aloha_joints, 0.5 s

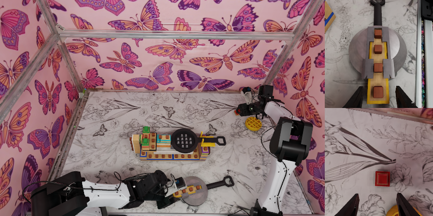R joints -14 128 101 -31 -15 -22, 550 -387 68, 56 15 -82, 24 -97 -1, 56. L joints -64 77 19 14 10 8, 112 5 38, 16 -72 -68, -97 -23 2, 48. Camera -116 71 879, 64 -1 -77, 0 -100 1
[-1.118, 1.337, 0.340, 0.248, 0.170, 0.139, 0.51, -0.241, 2.242, 1.763, -0.537, -0.262, -0.383, 0.60]

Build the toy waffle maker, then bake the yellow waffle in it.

[-1.068, 1.009, 0.382, -0.162, 0.191, 0.158, 0.53, -0.251, 2.252, 1.767, -0.551, -0.229, -0.387, 0.61]
